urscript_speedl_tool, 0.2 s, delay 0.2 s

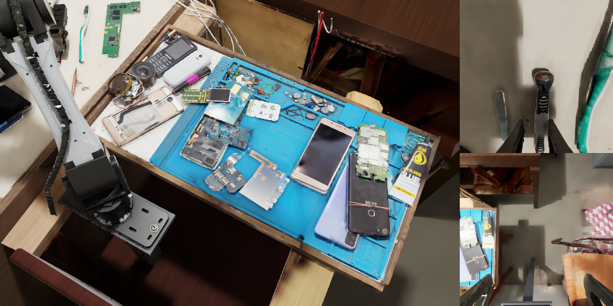R 495 401 178, 24 87 43, 88 0 -48, 93. L -399 689 644, 0 100 3, 100 -1 9, 27. Camera 709, 0 88 47, 100 0 0

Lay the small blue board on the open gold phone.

speedl(in_tool([0.000, 0.000, 0.000, 0.00, 0.00, 0.00]), a=5) # right
rq_move(0) # right
speedl(in_tool([-0.002, -0.006, -0.002, 0.01, 0.03, -0.01]), a=5) # left
rq_move(179) # left
